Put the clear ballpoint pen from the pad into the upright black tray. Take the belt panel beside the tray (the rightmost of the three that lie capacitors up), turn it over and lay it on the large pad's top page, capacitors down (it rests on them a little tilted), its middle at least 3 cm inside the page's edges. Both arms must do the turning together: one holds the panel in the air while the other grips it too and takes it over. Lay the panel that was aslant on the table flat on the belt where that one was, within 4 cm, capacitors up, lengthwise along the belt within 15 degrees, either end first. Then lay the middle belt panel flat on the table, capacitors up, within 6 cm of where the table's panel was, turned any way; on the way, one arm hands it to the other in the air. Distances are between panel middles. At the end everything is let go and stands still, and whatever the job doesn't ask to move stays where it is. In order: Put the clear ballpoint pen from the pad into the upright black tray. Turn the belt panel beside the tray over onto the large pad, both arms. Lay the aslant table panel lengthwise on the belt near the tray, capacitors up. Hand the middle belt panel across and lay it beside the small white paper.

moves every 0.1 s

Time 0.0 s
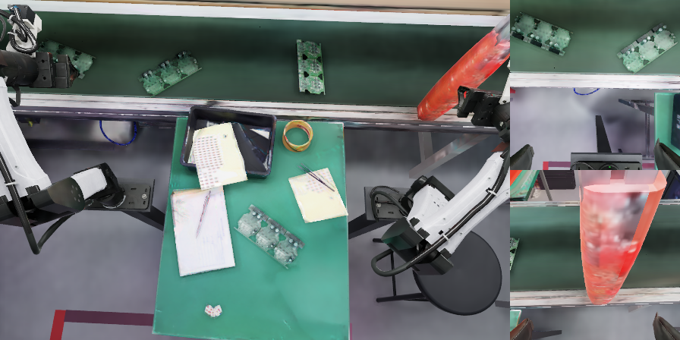C573 R621666342507554584600499492092 L392667354503587548600499496092

L502503498499495501500
L503505497497491501500
L503508494497484502500
L501507492497478502500
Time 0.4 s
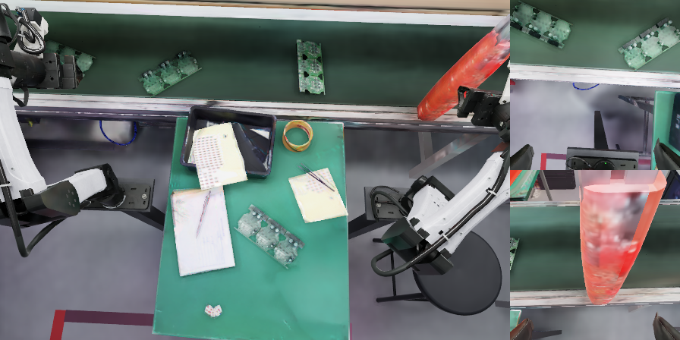C573 R621666342507554584600499492092 L394669353500589545600500500092

L500510491497474502500
L499512490498472502500
L503518488498473502500
L505520487499474502500
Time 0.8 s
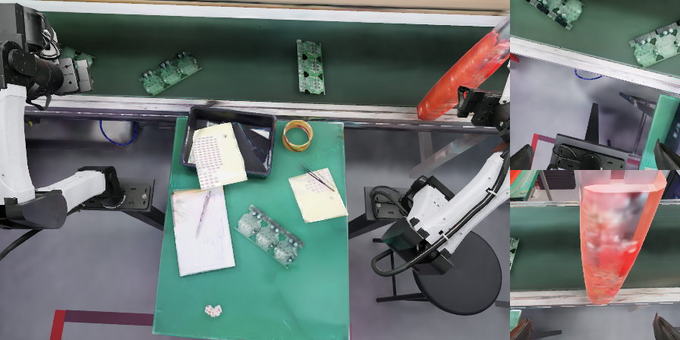C573 R621666342507554584600499492092 L397674350490592539598502519092

L510523487499479501494
L514525487499482500494
L519525486499488499488
L521523486499491498490
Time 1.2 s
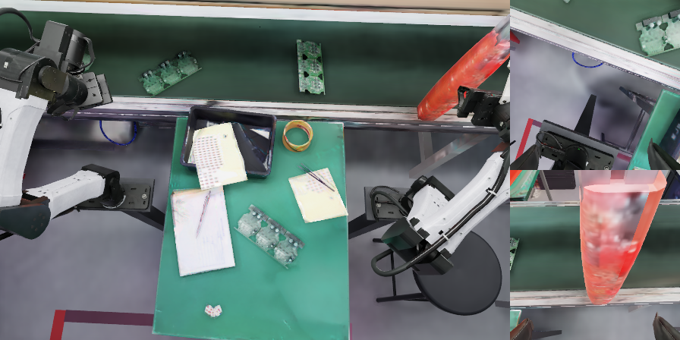C573 R621666342507554584600499492092 L404683346486594532595505529081

L523521484499495498487
L525520483499498497491
L526519481498500497487
L526517480498501497490
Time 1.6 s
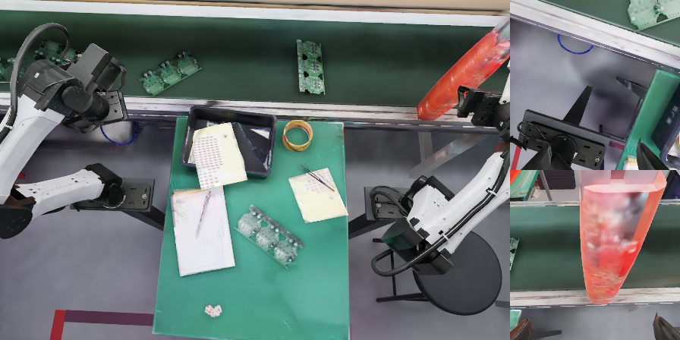C573 R621666342507554584600499492092 L415692339489595528597504524062

L527517479497501497487
L527517477496502497491
L528516476495502497487
L529516474495503497490
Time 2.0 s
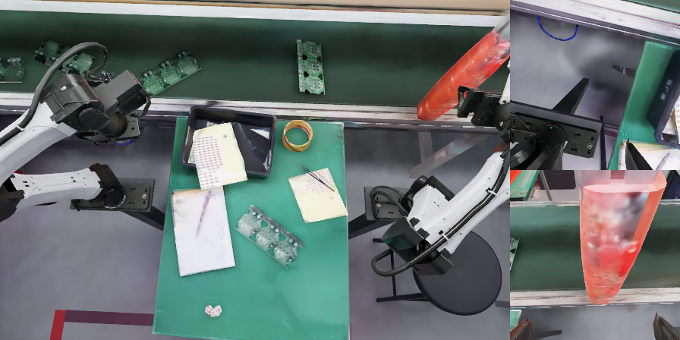C573 R621666342507554584600499492092 L424697331493597524599504515044

L529516473495503497488
L530516473496503497492
L530515473496503497493
L529515472497503497500
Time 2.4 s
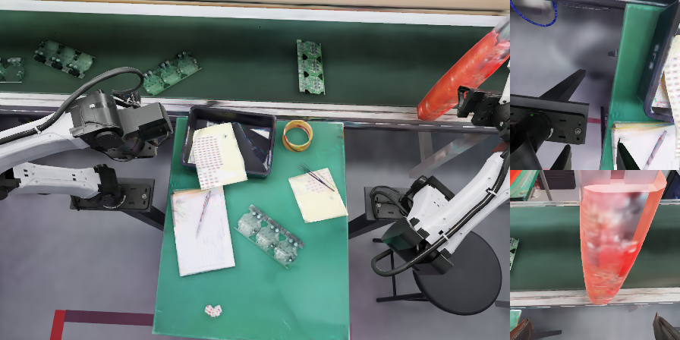C573 R621666342507554584600499492092 L432702323496598521600503506032

L528515470497503498500
L527514470498503498500
L526514469498503498500
L525514469499503498500
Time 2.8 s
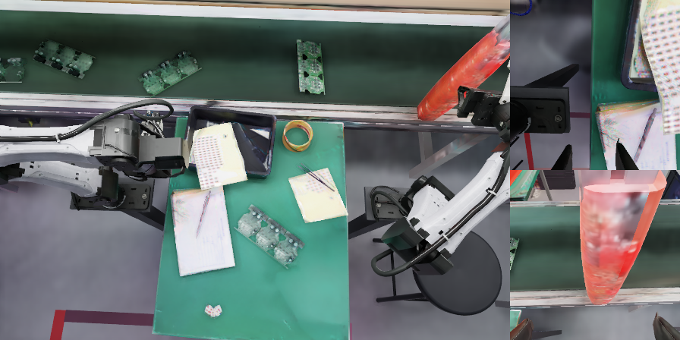C573 R621666342507554584600499492092 L442706312500598519600501496031

L524513468500503498500
L524512467501503498500
L525509467501503497500
L527505468502503495500
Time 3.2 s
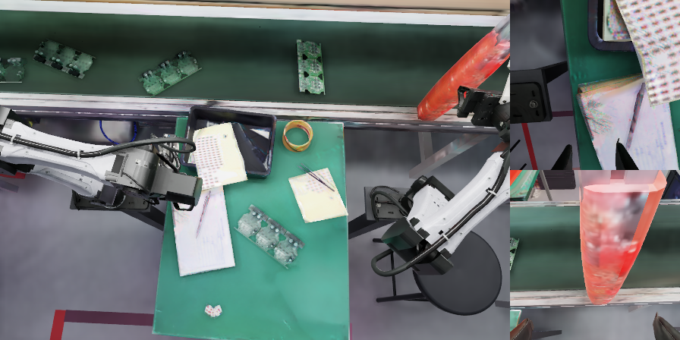C573 R621666342507554584600499492092 L450711299502598519599500487031

L522500478502501495500
L523499477503501494500
L524501475504502494500
L521501479504502494500
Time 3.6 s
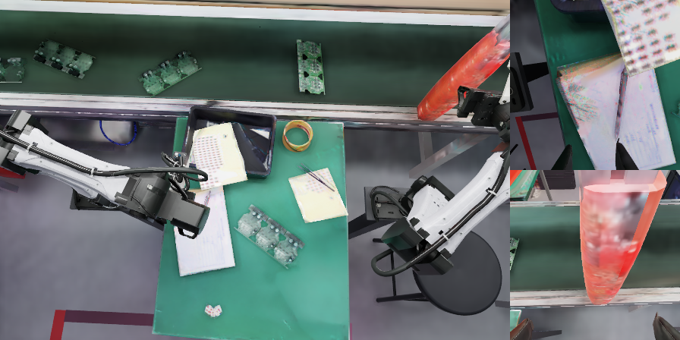C573 R621666342507554584600499492092 L455714290505598521598499482031

L518501483504501495500
L517499484503501495500
L518500483503501495500
L516499485503501495500
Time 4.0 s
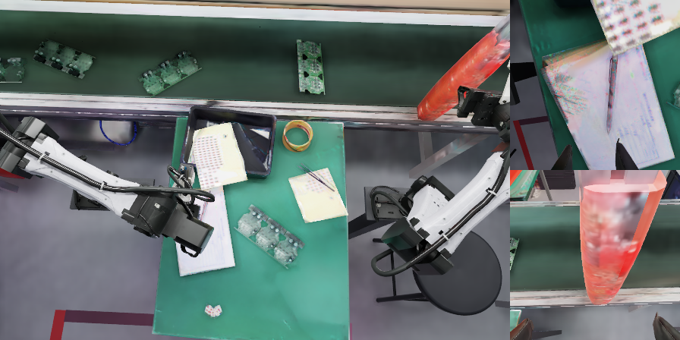C573 R621666342507554584600499492092 L458716285507597523598498479031

L514498489503500495500
L512498491502500495500
L512498491502500496500
L511498491502501496500
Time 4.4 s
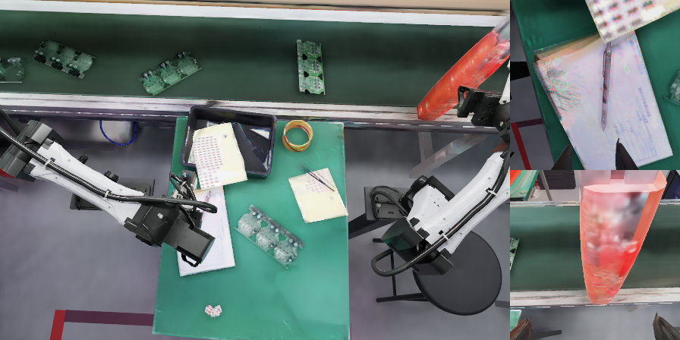C573 R621666342507554584600499492092 L459717282508597524597498478031

L511499491503501496500
L511499491503501496500
L511498491502501496500
L510497494502500496500
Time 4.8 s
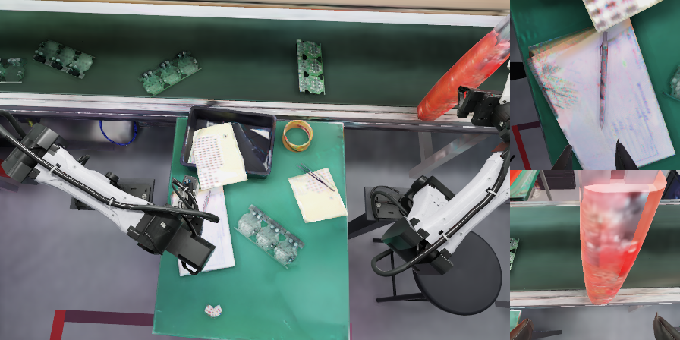C573 R621666342507554584600499492092 L460718280508596526597498476031

L509496496501500496500
L509495497501500496500
L509495497501500496500
L509495497501500496500
L509495497501500496500
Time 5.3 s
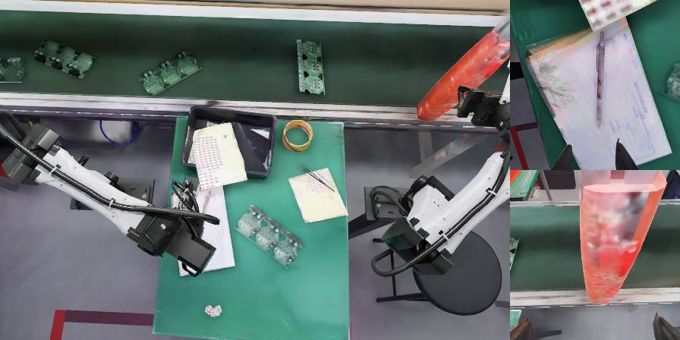C573 R621666342507554584600499492092 L461717280510596526597497476031

L506497498501500497500
L504498499
L502499499
hold
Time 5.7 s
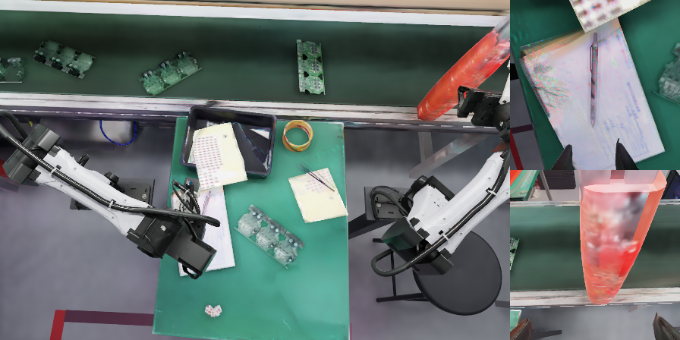C573 R621666342507554584600499492092 L462717279512596527597495476031

hold
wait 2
L502508503503501502500
L505516506508501504500
L505527512511502506500
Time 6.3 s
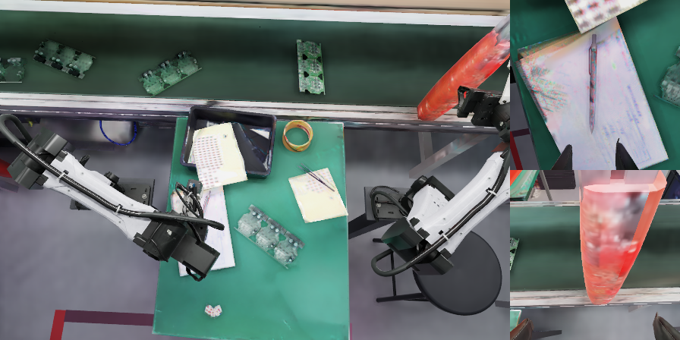C573 R621666342507554584600499492092 L463720280510594531597498476031

L504532517513502507500
L500523516510502505500
L494524520509502506500
L493523521508502506500
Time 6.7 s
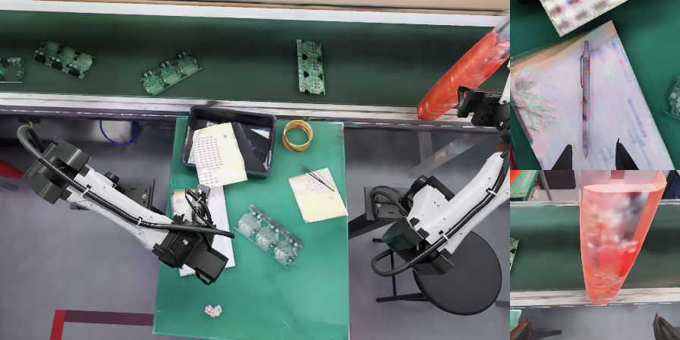C573 R621666342507554584600499492092 L466727282509592539597502474031

L492523521507501507500
L491522520506501506500
L492519517504501505500
L492517516503501505500
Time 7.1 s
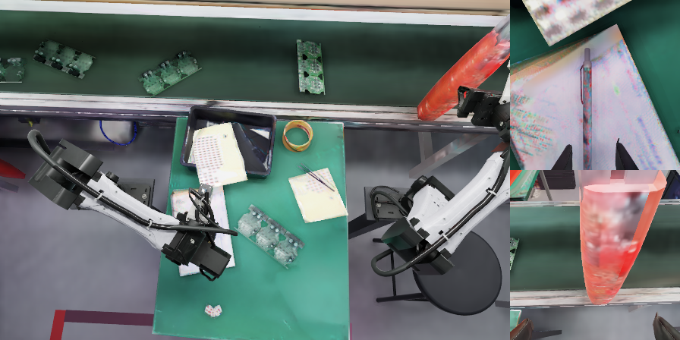C573 R621666342507554584600499492092 L466733285507590542596504474031

L492513514503500505500
L492511513502500504500
L492512512502500504500
L492513513502500504500
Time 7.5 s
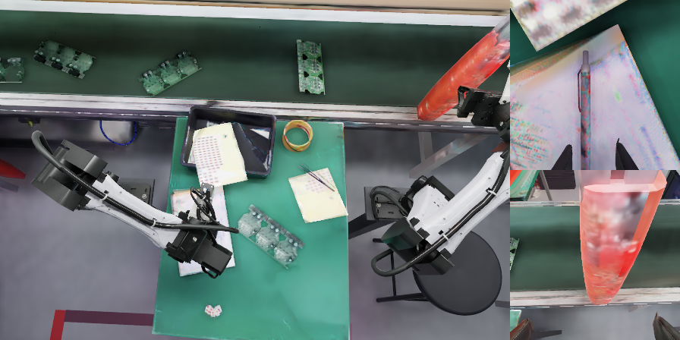C573 R621666342507554584600499492092 L466736286507590542596504474031

L491511512502500504500
L493510511502500503500
L496509509501501503500
L495507510502500503500
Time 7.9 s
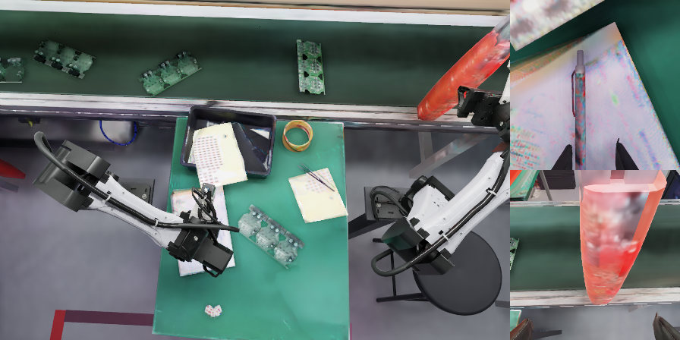C573 R621666342507554584600499492092 L467737286509590542596503474031

L492506510502500504500
L492506510502500504500
L492506510502500504500
L492505509502500504500
L492505509502500504500
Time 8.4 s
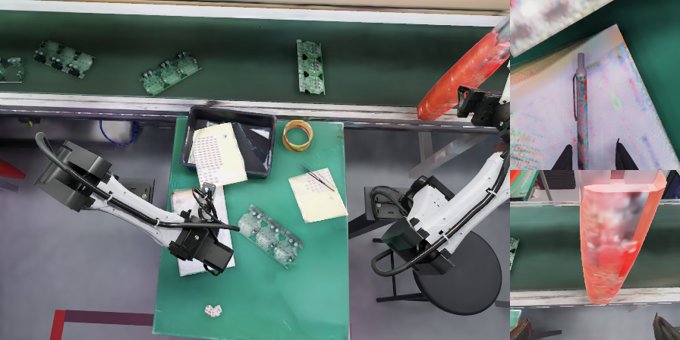C573 R621666342507554584600499492092 L467738286508590542596504473031

L493504507501500503500
L496503505
L497501502
L497501502
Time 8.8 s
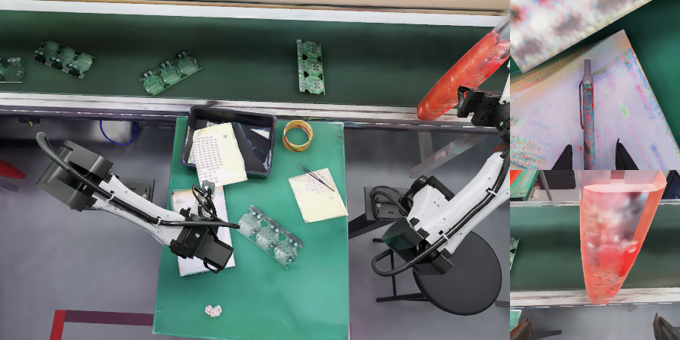C573 R621666342507554584600499492092 L466738288506590543596506473031

L498501501
L498501500
L498501500
L498501500
L498501500499500501492
L498501500500500501492
L497501500499500501485
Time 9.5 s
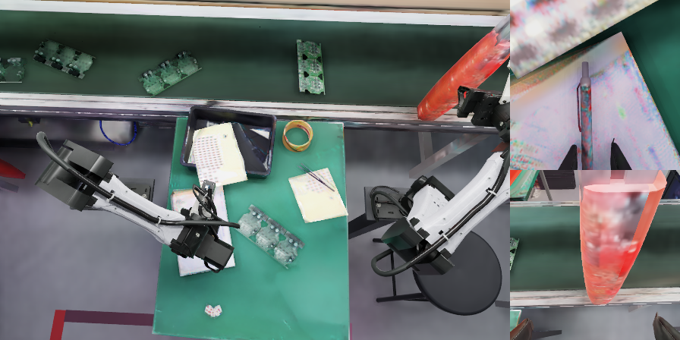C573 R621666342507554584600499492092 L466738288507590544596505473024

L497501499499500501486
L497501498499500501489
L498501497499500501492
L498501497498499501493
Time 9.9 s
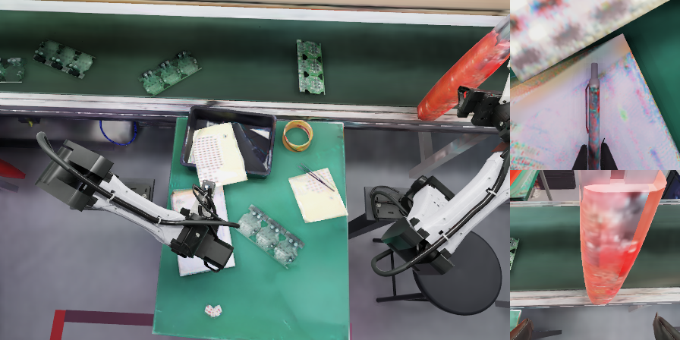C573 R621666342507554584600499492092 L466739289507589544596506473009

L498501497498500501494
L498501497498500501495
L498501497
L505489492497499498492
L511477486496500496492
L513469481496500495492
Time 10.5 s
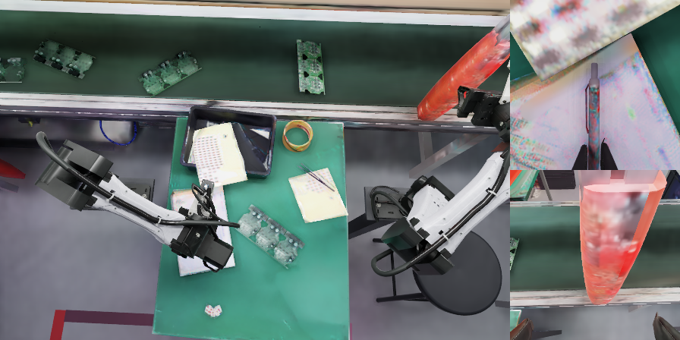C573 R621666342507555584600499492092 L465737289504590544596509473009

L519463476496500493492
L522460480500500492492
L527458483504501491492
L532458494508500490492
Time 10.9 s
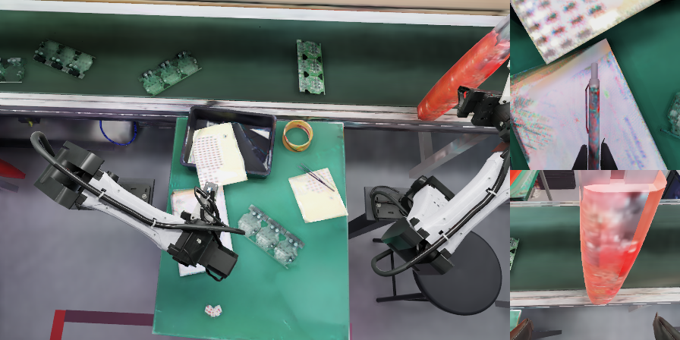C573 R621666342507555584600499492092 L468728285505589544596508473009

L533460504511500490492
L532467518510496491492
L532471528507493491492
L531477536504490492492
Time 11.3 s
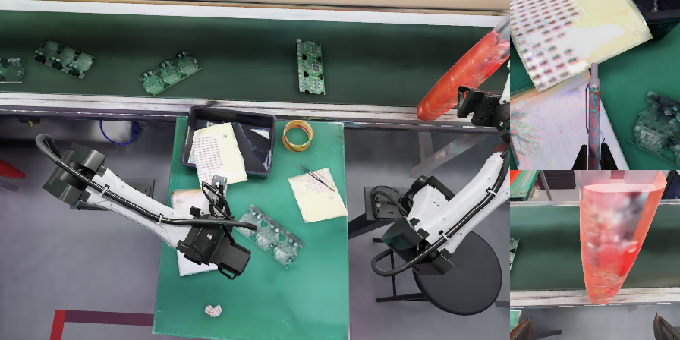C573 R621666342507555584600499492092 L477718290508586551598504479009

L528480538501489494492
L521485525501494496492
L520486525499494496492
L521486528497492496492
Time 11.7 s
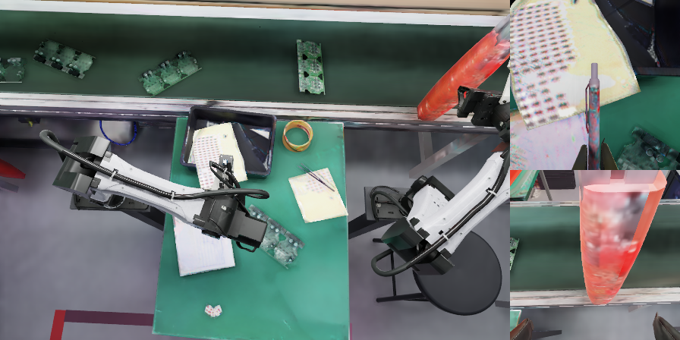C573 R621666342507555584600499492092 L482716299505586551599501489009

L519487521497493496492
L519488523495492497492
L520489525493491497492
L518491519494493497492
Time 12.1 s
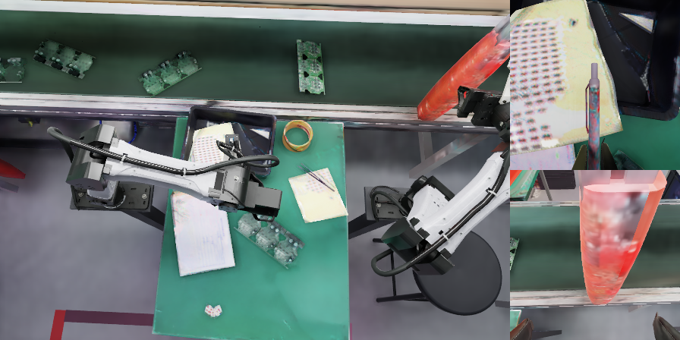C573 R621666342507555584600499492092 L487714308500588547600499501009

L518491522493492496492
L520491525491491496492
L518491519493494496492
L518494522492493496492
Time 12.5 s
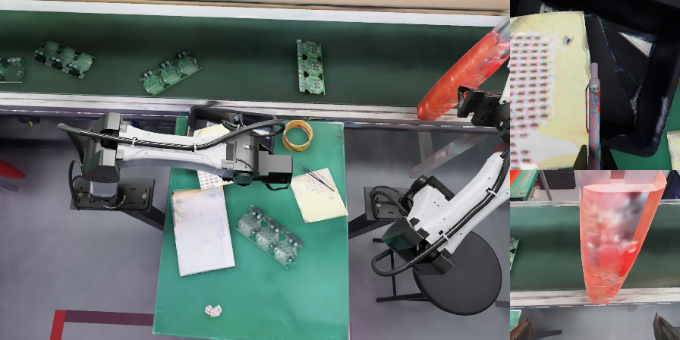C573 R621666342507555584600499492092 L492713319496592539599498514009

L520496524491492496492
L523501530489489496492
L521506534489488496492
L517516528489489496492
